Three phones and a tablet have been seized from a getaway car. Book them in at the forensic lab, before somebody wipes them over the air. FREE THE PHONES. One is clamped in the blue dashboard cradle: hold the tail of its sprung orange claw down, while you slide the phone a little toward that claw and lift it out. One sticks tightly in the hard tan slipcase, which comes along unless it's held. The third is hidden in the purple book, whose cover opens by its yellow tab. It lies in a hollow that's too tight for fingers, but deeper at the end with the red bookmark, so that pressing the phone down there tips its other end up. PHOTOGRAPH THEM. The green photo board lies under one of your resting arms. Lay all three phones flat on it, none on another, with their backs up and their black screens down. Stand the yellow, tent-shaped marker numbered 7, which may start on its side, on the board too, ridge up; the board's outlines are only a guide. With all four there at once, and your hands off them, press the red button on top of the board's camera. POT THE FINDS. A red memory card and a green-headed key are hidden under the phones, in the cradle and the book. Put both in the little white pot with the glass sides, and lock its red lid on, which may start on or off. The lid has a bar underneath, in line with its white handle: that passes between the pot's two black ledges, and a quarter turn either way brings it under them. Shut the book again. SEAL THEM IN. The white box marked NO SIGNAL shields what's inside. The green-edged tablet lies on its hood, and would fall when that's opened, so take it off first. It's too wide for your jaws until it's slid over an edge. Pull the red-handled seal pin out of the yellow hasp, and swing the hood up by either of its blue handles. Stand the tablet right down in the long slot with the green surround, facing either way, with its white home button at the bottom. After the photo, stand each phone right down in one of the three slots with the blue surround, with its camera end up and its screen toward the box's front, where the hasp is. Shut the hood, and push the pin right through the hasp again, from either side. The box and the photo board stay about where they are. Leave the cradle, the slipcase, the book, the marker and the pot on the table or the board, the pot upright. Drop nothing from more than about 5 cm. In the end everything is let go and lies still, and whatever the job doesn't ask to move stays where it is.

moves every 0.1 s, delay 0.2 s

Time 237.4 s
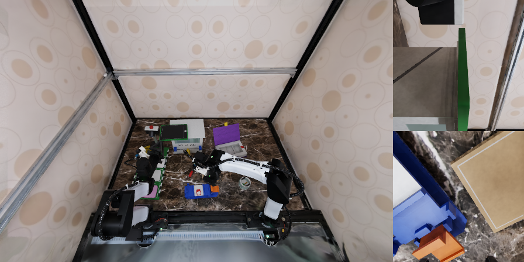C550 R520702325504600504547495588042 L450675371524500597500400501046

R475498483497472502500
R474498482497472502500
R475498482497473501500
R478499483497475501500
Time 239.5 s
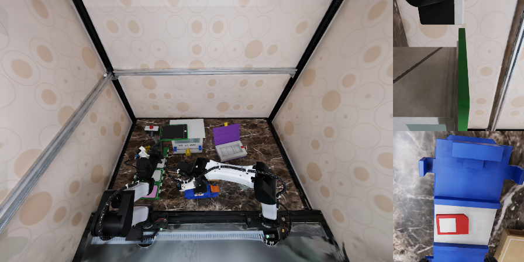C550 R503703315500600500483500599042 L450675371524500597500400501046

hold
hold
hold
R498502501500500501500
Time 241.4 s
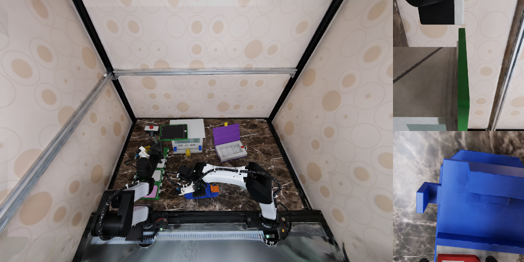C550 R502714313499600496481503598042 L450675371524500597500400501046

R506505503
R505504503
R505504503500502499494
R505504502500502499494
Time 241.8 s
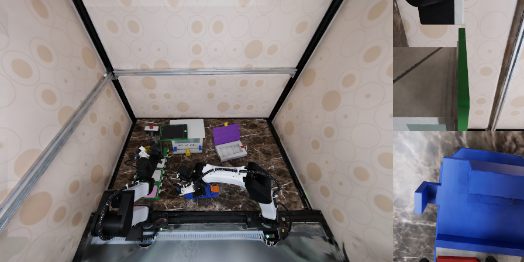C550 R502714313500600496481504598042 L450675371524500597500400501046

R505504501500501499488
R506504500500501498488
R506504498500501498488
R506503497499500497488
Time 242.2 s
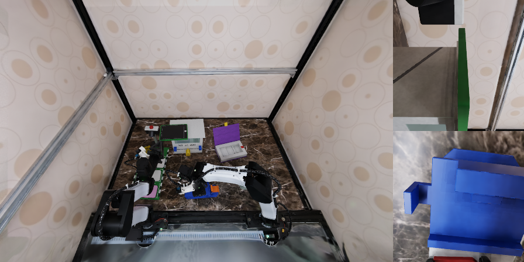C550 R502714314498600497482503598032 L450675371524500597500400501046

R506504497499500497494
R506504497499500497494
R506504497499500497494
R506503497499500497504
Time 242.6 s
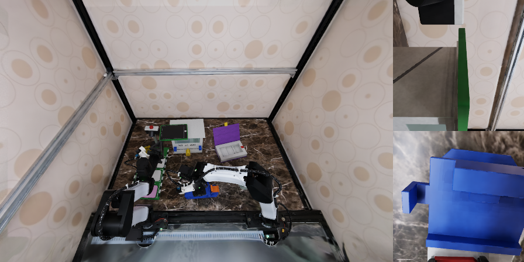C550 R502714314498600497482503598031 L450675371524500597500400501046

R506503497499500497500
R506504497499500497500
R506504497499500497500
R506503497499500497500
R506503497500500497500
R506503497499500497500
R506503497499500497500
R506503497499500497500
R506503497500500497500
R506503497499500497500
R506503497499500497500
R506503497499500497500
R506503497499500497500
R508502497499500496500
R510501496499500495500
R511495495499500494500
R513490495498500494500
R513482496498501494500
R508475498499503497500
R508471502501508500500
R510468506502512503500
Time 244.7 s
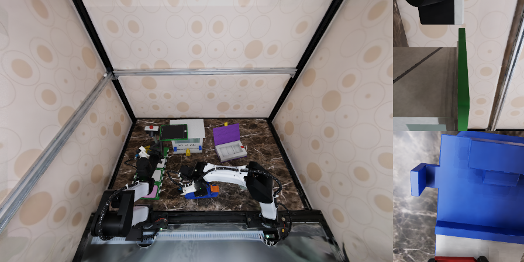C550 R505714313503600495482506598031 L450675371524500597500400501046

R521467509502518503500
R528468512503521505500
R532472512503524505500
R533475512503524504500
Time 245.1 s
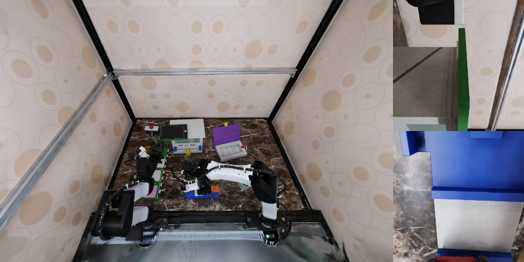C550 R511710314505600493494507600031 L450675371524500597500400501046

R532478512503525504500
R532480512504525504500
R533482512504525504500
R533483512504524505500
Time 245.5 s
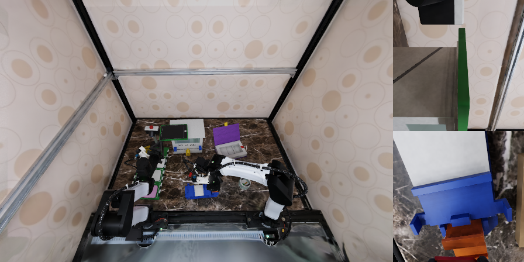C550 R525706317504600493519506598031 L450675371524500597500400501046

R533485513504524504500
R533487514504524504500
R532489514504524504500
R533490514505523504500
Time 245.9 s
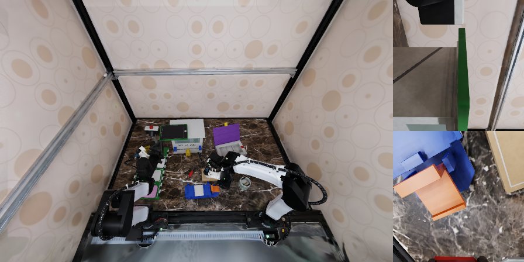C550 R539704320502600493543506590031 L450675371524500597500400501046

R532492515505523504500
R531493516506522504500
R531495517506522504500
R531496518506522504500
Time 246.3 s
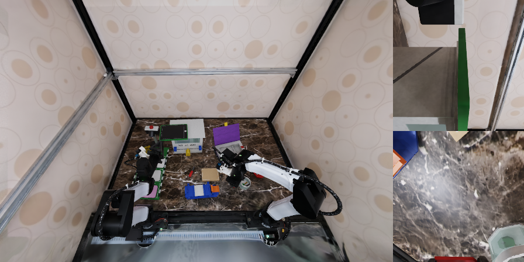C550 R553705322501600493565505576031 L450675371524500597500400501046

R518494517507515504500
R514495517507513504500
R512496517507511503500
R515497517507512503500
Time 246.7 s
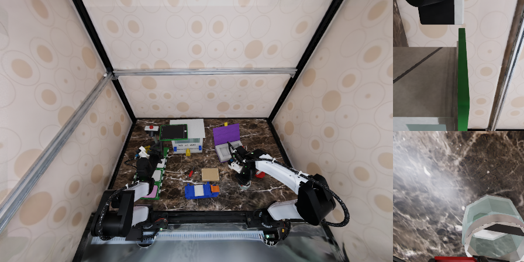C550 R564706325499600493580505560031 L450675371524500597500400501046

R508494516507508503500
R505495515508506503500
R503496515508505503500
R504498514508505502500
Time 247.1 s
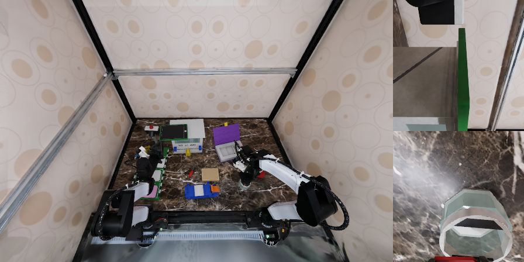C550 R570708326498600493586505551031 L450675371524500597500400501046

R502497515507504502500
R500497514507503502500
R499498513507502502500
R498499511506501502500
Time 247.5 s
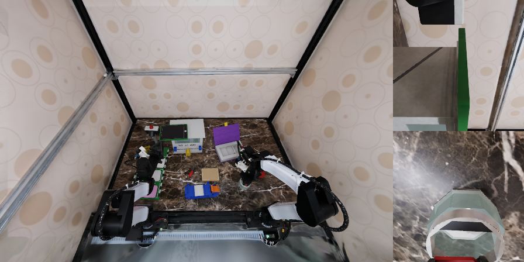C550 R572710327498600494588505547031 L450675371524500597500400501046

R498498509505501501500
R497496510505501501500
R497495510505500501500
R497494510505500501500
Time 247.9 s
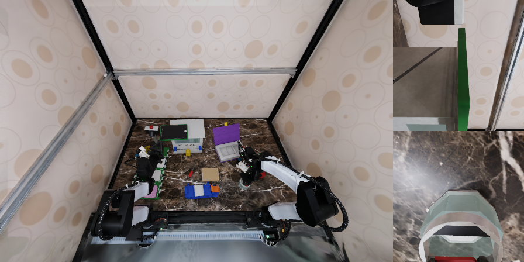C550 R573711326498600494589505546031 L450675371524500597500400501046

R497494510505500501500
R497494510505500501500
R497494510505500501500
R497494510505500501500
R497494509505500501500
R497494508504500501500
